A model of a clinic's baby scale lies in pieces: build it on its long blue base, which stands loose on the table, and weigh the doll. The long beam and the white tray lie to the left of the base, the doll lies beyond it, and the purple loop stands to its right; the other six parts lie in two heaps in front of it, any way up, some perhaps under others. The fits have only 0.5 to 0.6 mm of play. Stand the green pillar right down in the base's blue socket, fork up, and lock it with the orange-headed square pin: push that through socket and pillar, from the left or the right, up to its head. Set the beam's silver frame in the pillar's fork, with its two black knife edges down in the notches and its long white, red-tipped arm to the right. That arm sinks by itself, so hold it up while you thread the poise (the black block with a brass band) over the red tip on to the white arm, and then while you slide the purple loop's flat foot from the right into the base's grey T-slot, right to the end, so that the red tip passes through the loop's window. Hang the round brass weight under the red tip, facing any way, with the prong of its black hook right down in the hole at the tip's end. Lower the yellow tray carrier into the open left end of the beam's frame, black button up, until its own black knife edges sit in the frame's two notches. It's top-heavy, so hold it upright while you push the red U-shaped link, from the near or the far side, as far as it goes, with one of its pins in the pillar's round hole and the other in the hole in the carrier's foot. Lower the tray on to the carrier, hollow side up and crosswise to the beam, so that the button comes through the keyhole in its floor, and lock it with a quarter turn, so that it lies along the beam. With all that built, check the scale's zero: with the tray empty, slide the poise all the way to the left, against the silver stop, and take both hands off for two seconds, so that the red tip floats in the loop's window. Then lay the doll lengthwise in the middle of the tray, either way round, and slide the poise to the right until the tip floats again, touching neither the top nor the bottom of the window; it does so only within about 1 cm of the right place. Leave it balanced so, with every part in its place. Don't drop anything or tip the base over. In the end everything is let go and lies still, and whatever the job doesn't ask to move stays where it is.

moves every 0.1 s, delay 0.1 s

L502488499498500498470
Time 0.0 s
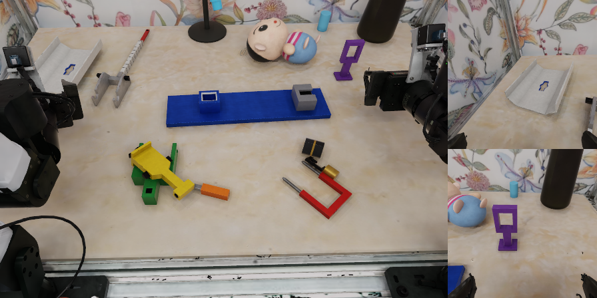C551 R580595378497525597600496504094 L410589364459510591590515540086

L505475498496499497470
L511473496492498492484
L515485495485496488500
L516514490473494485500
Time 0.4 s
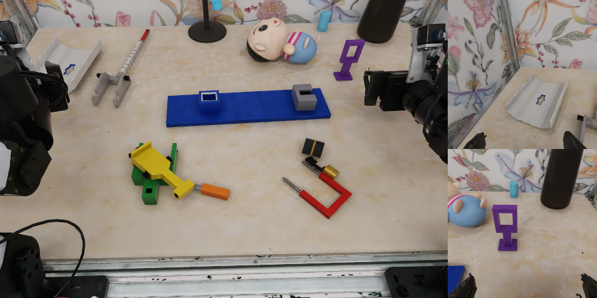C551 R580595378497525597600496504094 L413574365460507592592508539064

L515530485466492483500
L514533481466491483500
L513528478468490483500
L512523477470490483500
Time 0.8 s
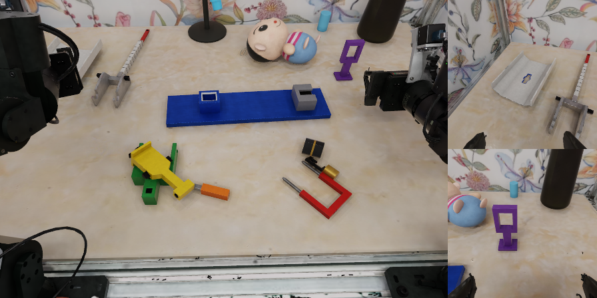C551 R580595378497525597600496504094 L420578364462538584592503540064

L513519476472489483500
L514518476472490483500
L517518475473490483500
L518516475473491482500
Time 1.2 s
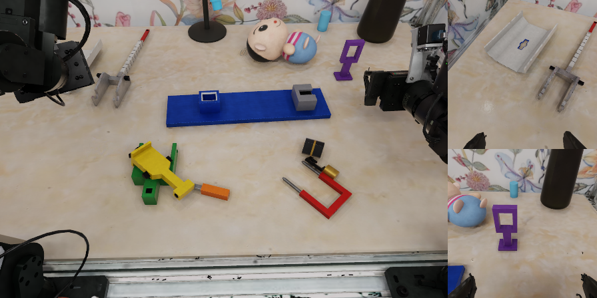C551 R580595378497525597600496504094 L425581361464563569588498547064

L519514476474491482500
L519512476474491482500
L520510476475491482500
L521509475475492482500
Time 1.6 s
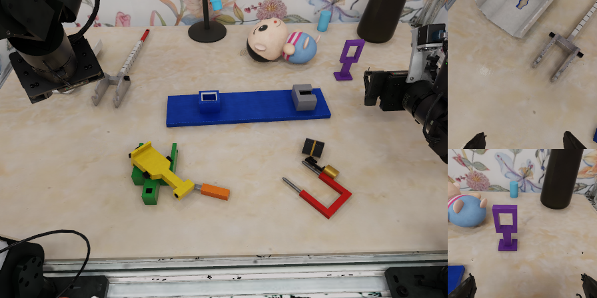C551 R580595378497525597600496504094 L431584358473582550584495554064

L522508475475492482500
L523508475475492482500
L523507475474492482500
L523507475474492482500
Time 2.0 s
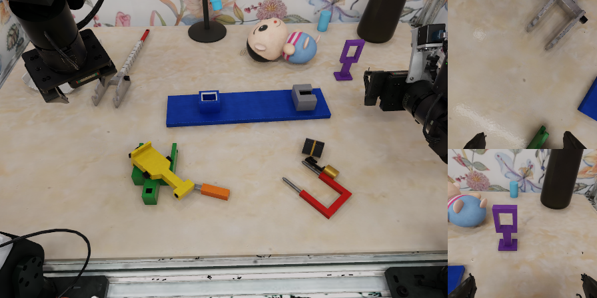C551 R580595378497525597600496504094 L438586354487594530580492560064

L522506475474492482500
L522505475474491482500
L522504475474491482500
L523503475474492481500
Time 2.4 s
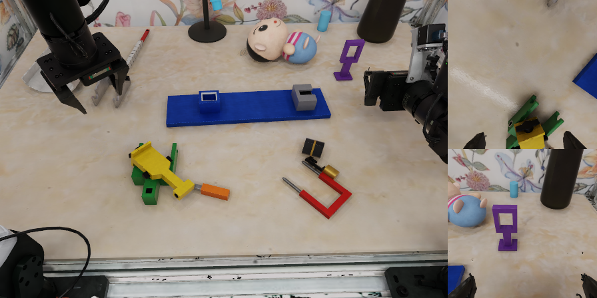C551 R580595378497525597600496504094 L445589350503600508574492566064

L523503475474492481500
L524503474474492482500
L523503476476492483500
L519501479480493487500
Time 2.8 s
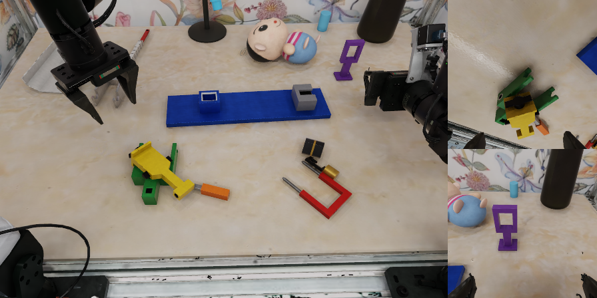C551 R580595378497525597600496504094 L453593346522597487569494572064

L514501482485494491500
L510502485489495494500
L507503487490496496500
L506506486490497497500
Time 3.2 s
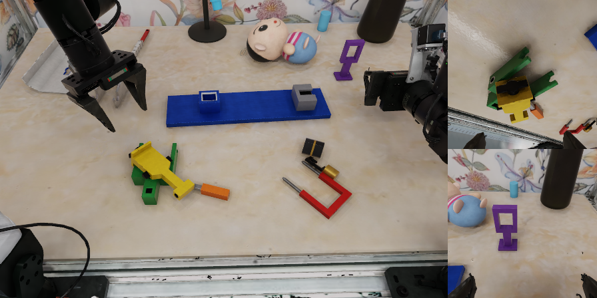C551 R580595378497525597600496504094 L456593344529594482567494574064

L506508486491498498500
L506510486491498498500
L505509487492498498500
L505507489492498499500
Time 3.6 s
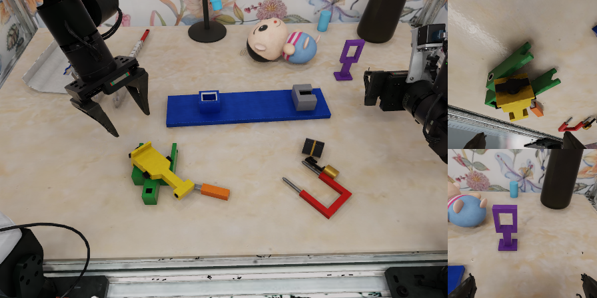C551 R580595378497525597600496504094 L457595343531593480566495575064

L504505490493498499500
L503503490494499500500
L502502490494499500500
L501502490494499500500
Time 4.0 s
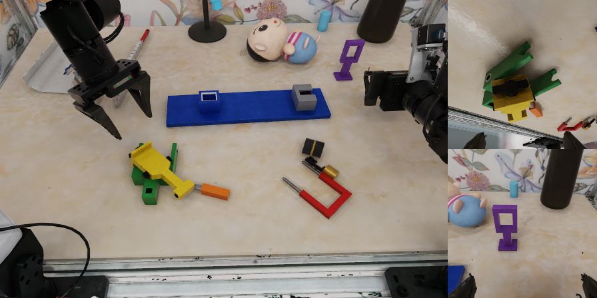C551 R580595378497525597600496504094 L458596343532593479565494576064

L501501490494499500500
L500501490494499500500
L500501491494499500500
L500500493496500500500
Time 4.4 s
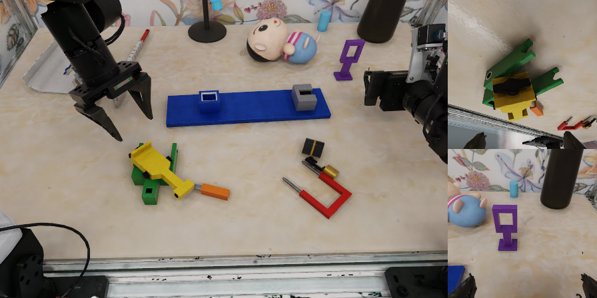C551 R580595378497525597600496504094 L458597341532592477565497576064

L500500495
L500500498
L499500499
hold
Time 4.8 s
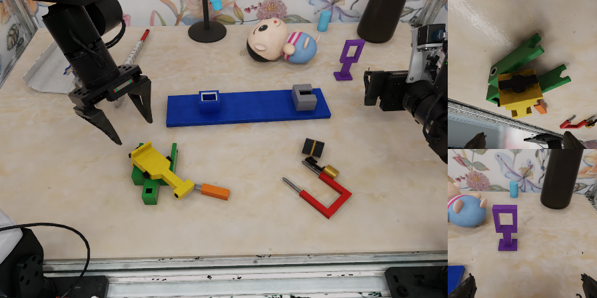C551 R580595378497525597600496504094 L458597340532591474565499576064

hold
L502506499497499504500
L505513497494498508500
L508519495492497512500
L508521496491496515500
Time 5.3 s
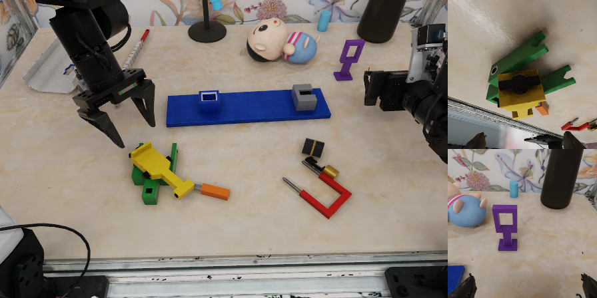C551 R580595378497525597600496504094 L460600338528591469564506576064

L504519498495496511500
L501517500499497508500
L500514502502498504500
L500513502503499503500
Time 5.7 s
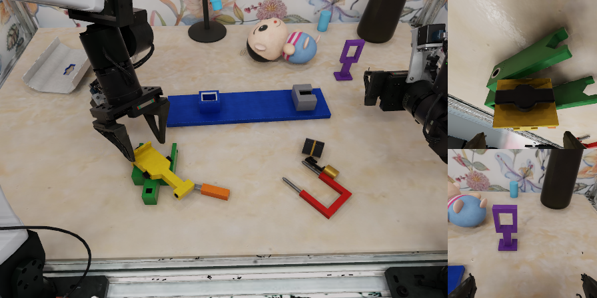C551 R580595378497525597600496504094 L462605335522590463562517577064

L500512503503499502500
L501511504504499502500
L501511504504499501500
L501511503504500501500
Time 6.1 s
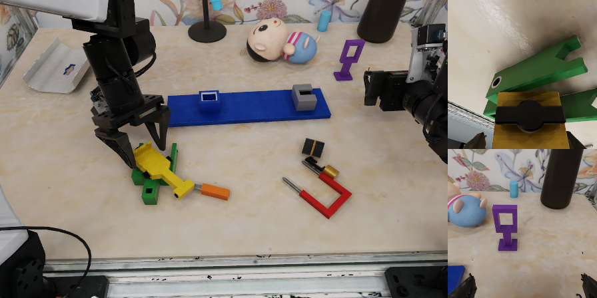C551 R580595378497525597600496504094 L462608334521590463561517577064

L501508504504500501500
L501505506504500501500
L500503507504500501500
L500502506503500501500
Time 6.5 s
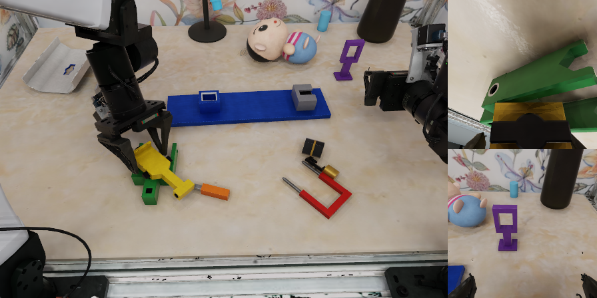C551 R580595378497525597600496504094 L463610334521591463561517577063

L499501505
L499501505
L499501504
L499501504
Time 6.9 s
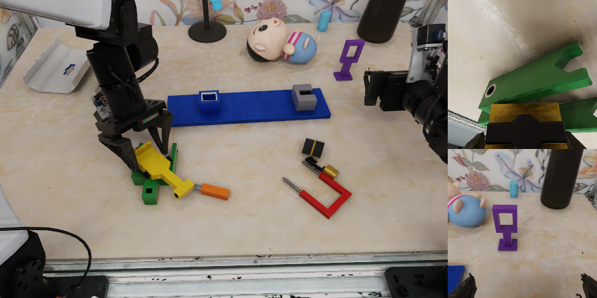C551 R580595378497525597600496504094 L463610334522591464561516578063

L500500503
hold
hold
hold
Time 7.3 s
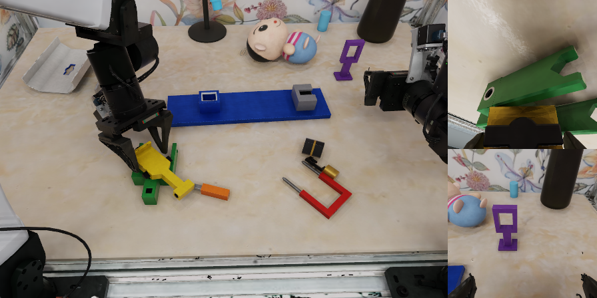C551 R580595378497525597600496504094 L463610335521591465561516578063

L500499501500500500464
L500499501500500500464
L500499501500500500482
L500499501500500500486
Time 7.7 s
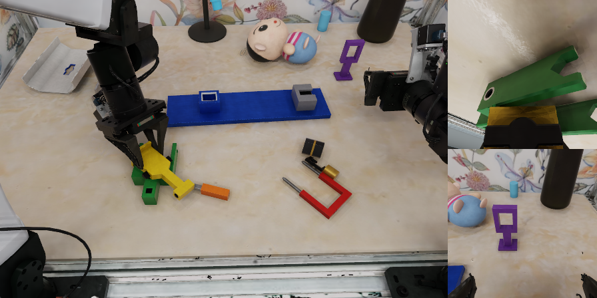C551 R580595378497525597600496504094 L463610335521591465561516578043

L500499501500500500486
L500499500500500500486
L500500500
hold
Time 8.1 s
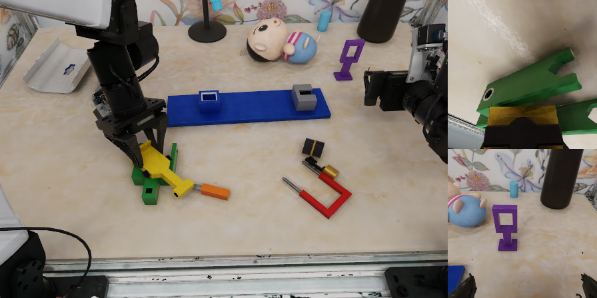C551 R580595378497525597600496504094 L463610335520592466561516578043

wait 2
L498491500
L496482501500501500490
L489481501501505499490
L482483498500510498490
L470488495500516497490
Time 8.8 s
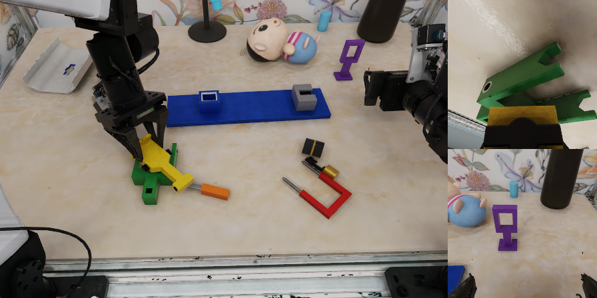C551 R580595378497525597600496504094 L462607337520592466564514576043

L461491496500521496490
L457494497501525496490
L457496497502528495490
L457499497502530495490
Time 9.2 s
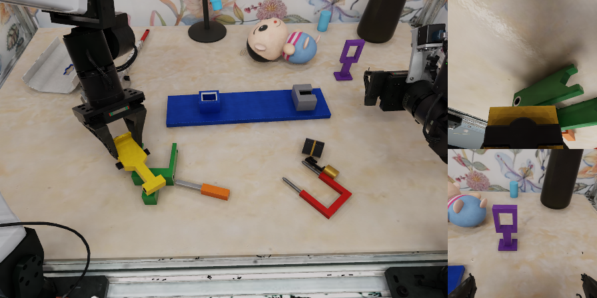C551 R580595378497525597600496504094 L450606338516592464577512563043

L457501496501531495490
L456503496500531495490
L456505495499531495490
L456507495499531495490
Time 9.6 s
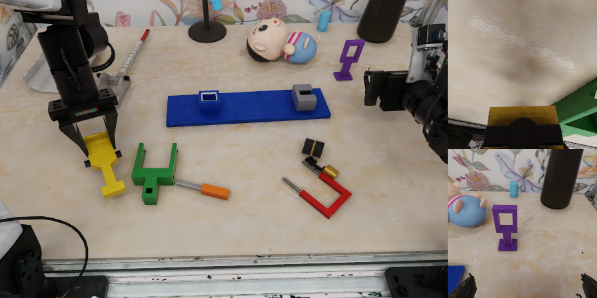C551 R580595378497525597600496504094 L438607339511592463591506541043

L458508494499529495490
L469506494499523496490
L474509494499520497490
L479511495499518497490
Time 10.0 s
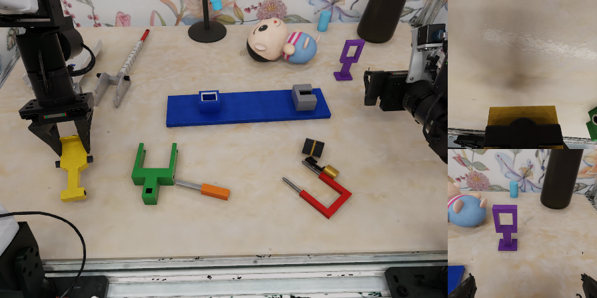C551 R580595378497525597600496504094 L428609339505592462598503520043

L479513495499516497490
L482511496499512498490
L487511496499509499490
L492512496499506499490
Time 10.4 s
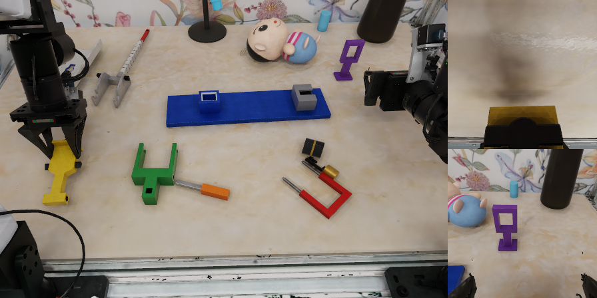C551 R580595378497525597600496504094 L424612339503592462600501509043

L495513495499504499490
L495513495499503499490
L495512495
L494512496
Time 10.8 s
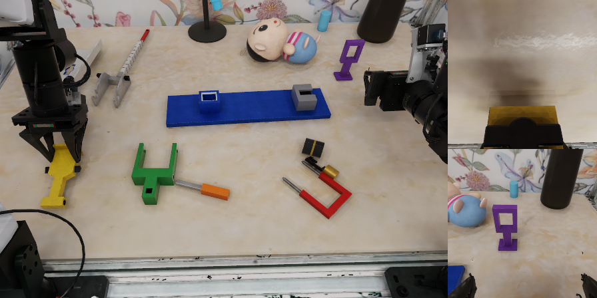C551 R580595378497525597600496504094 L423615339502592461600500505043

L495510496
L495508496
L496505495
L497504494
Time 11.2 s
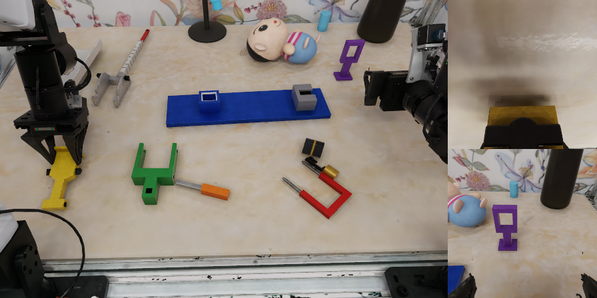C551 R580595378497525597600496504094 L423616339502592462600500505043

L497503494
L497503494
L497502495
L498501497
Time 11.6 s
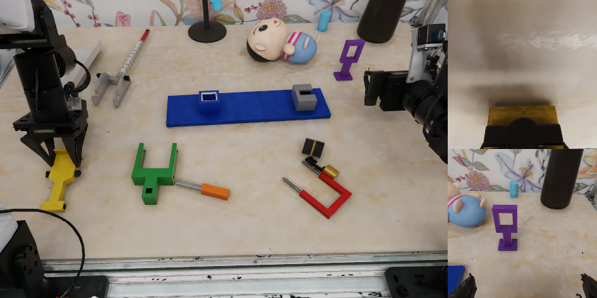C551 R580595378497525597600496504094 L422617338502592460600500505043

hold
hold
hold
L499500501501501500514
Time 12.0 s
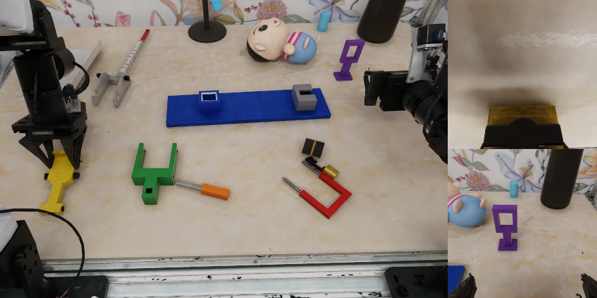C551 R580595378497525597600496504094 L422617338502592460600500504043

L499500502501500500513
L500500502501500500510
hold
hold
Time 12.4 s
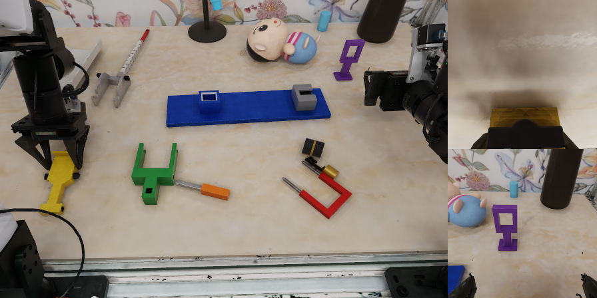C551 R580595378497525597600496504094 L422617338502592460600500504054

hold
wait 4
L501486507501500500535
L501473514501501500535
L502459517501501500519
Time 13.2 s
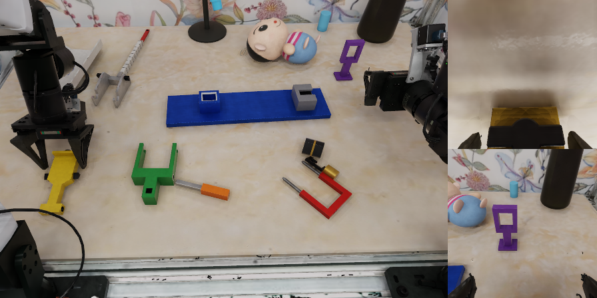C551 R580595378497525597600496504094 L421615340502592462600500504088

L504452513
L512459501498501500500
L519467494498501500500
L533475491500501500500
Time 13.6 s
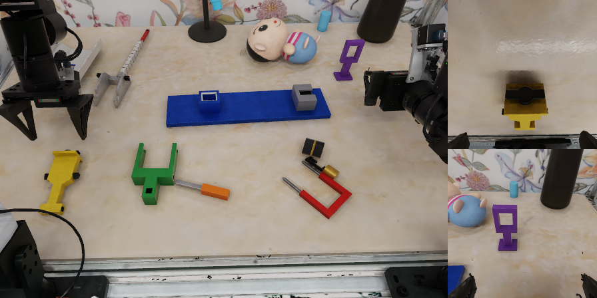C551 R580595378497525597600496504094 L423604345500594465600501503089

L542479493503500499500
L542482496505499499500
L543486496506497498500
L544489496506497499500
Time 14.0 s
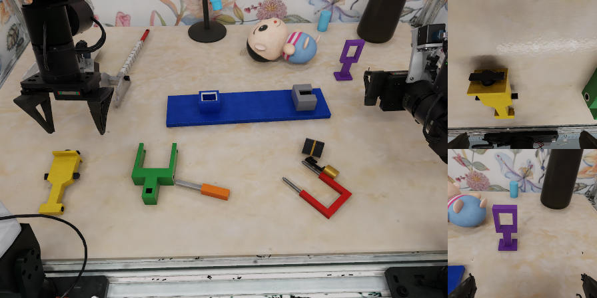C551 R580595378497525597600496504094 L435599345499595469600501499089

L547492496507497499500
L534495497505497499500
L534497498506496498500
L536499498507496498500
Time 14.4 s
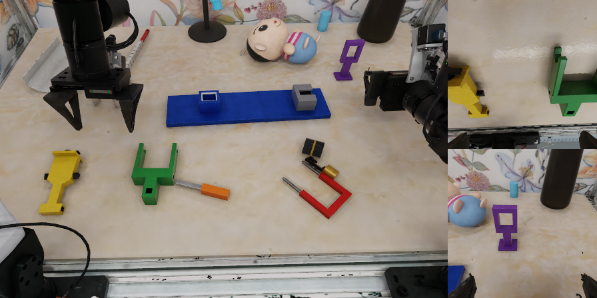C551 R580595378497525597600496504094 L447597344499596473600501499089

L540499498508497499500
L537499498507498498500
L530501500506497498500
L524503501505496498500
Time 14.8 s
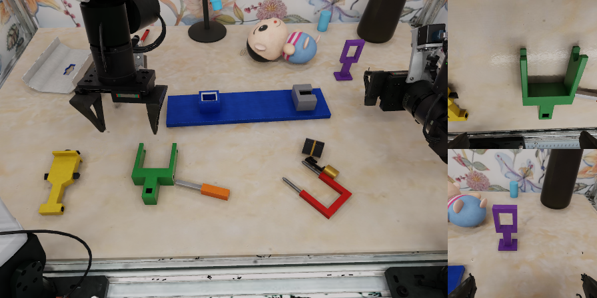C551 R580595378497525597600496504094 L458597342499598479600501498089

L521504500505497498500
L519504499504498498500
L514506499503498498500
L510507500503498498500
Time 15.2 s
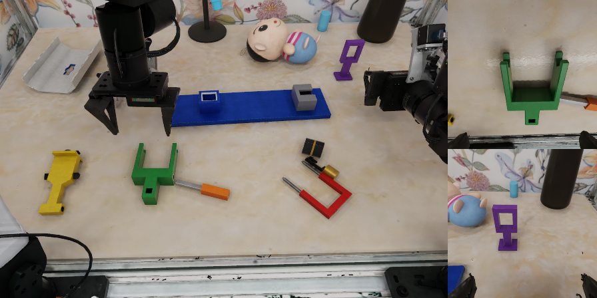C551 R580595378497525597600496504094 L462599342500598481600500500089

L507508499503498499500
L507508499
L507508500503500498500
L507507501503500498500
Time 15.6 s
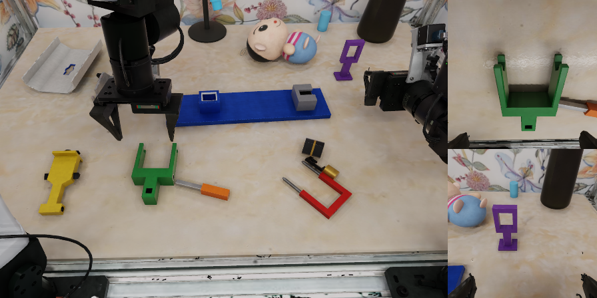C551 R580595378497525597600496504094 L463602342499598482600501501089

L506504501503500498500
L506501501502500498500
L506500501
L505499500
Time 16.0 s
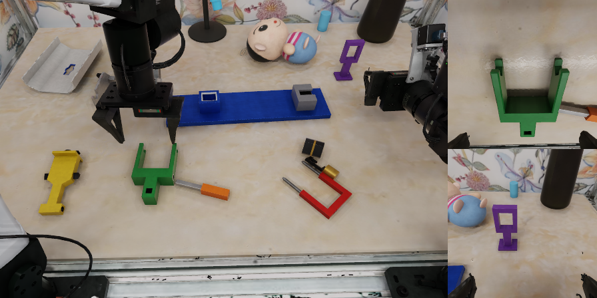C551 R580595378497525597600496504094 L463603342500598482600500501089

L505499500
L505499500
L504499500
L503499500
hold
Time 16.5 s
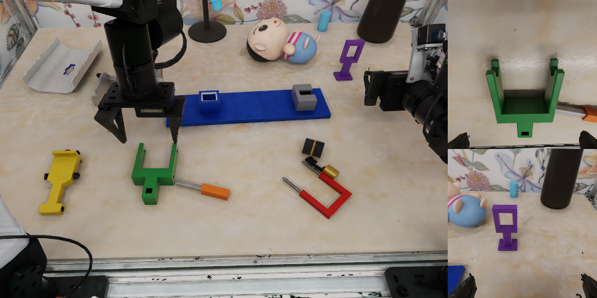C551 R580595378497525597600496504094 L464603342501599483600499501089

hold
hold
hold
L500513497
L500523495
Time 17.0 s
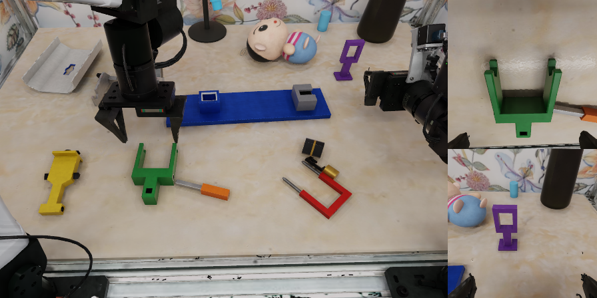C551 R580595378497525597600496504094 L464603342501599484600499501089

L501529494
L502521499
L504517503
L503516504
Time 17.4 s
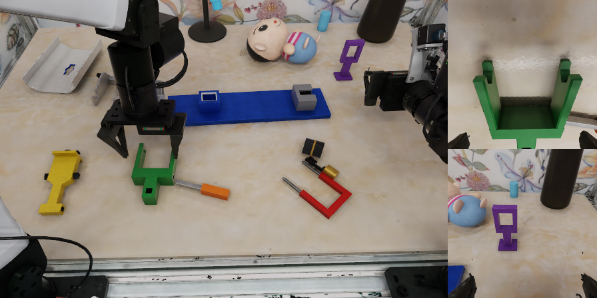C551 R580595378497525597600496504094 L464610339501599483600499501089

L502518502
L501517501
L501516501
L501515500
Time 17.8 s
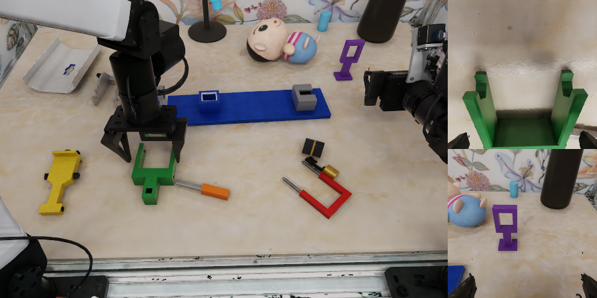C551 R580595378497525597600496504094 L464613339502599485600498501089

L501516499
L501517498
L500515499
L500513499
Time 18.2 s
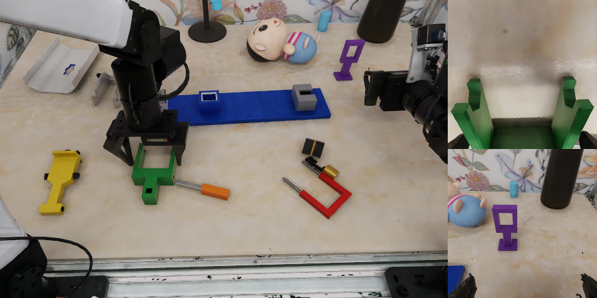C551 R580595378497525597600496504094 L465616339502599486600498501089

L499510500
L499509499
L499508498
L498508498
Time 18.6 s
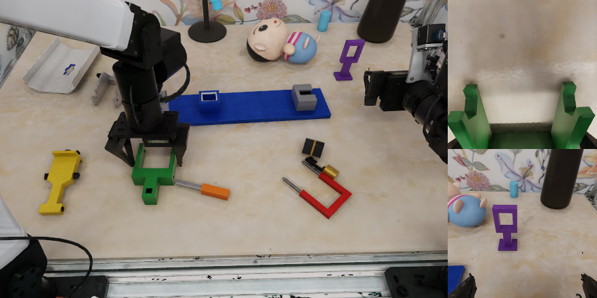C551 R580595378497525597600496504094 L465617339502599486600498501089

L498507498
L499504499
hold
hold
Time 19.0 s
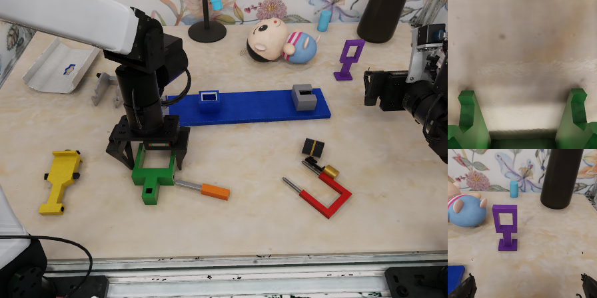C551 R580595378497525597600496504094 L465618339501599484600499501089

hold
L500500500500500500468
L500500500500500500468
L500500500500500500482
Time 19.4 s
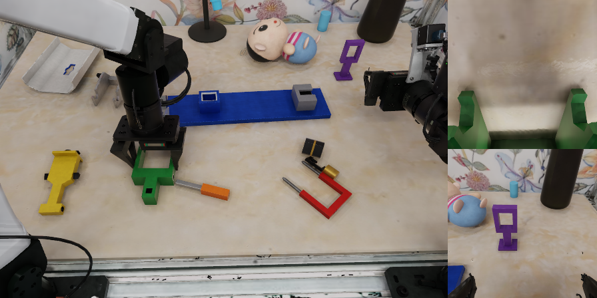C551 R580595378497525597600496504094 L465619339501599484600499501072

L500500500500500500486
L500500500500500500486
L500500500500500500486
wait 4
L500481502501501499490
L500462503503501498490
L504453509507506493490
L509449515513510488490
